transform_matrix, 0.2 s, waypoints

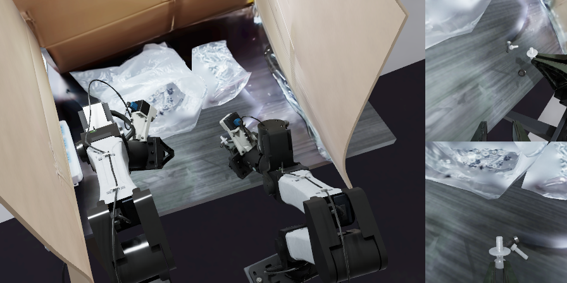R 305 -133 67, 79 26 -56, 33 -94 3, 9. L 315 23 128, 13 -69 -72, -52 -66 54, 24. Camera -188 130 1048, 46 -20 -86, -41 -91 0
right matrix: 0.517 0.328 0.791 0.305 0.208 -0.944 0.255 -0.133 0.830 0.033 -0.556 0.067; gripper: 0.009
left matrix: 0.844 -0.520 0.134 0.315 -0.300 -0.664 -0.685 0.023 0.445 0.538 -0.716 0.128; gripper: 0.024

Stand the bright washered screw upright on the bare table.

right matrix: 0.361 0.554 0.750 0.303 0.361 -0.825 0.435 -0.099 0.860 0.114 -0.498 0.062; gripper: 0.000
left matrix: 0.798 -0.602 0.039 0.331 -0.365 -0.534 -0.763 0.011 0.479 0.594 -0.646 0.123
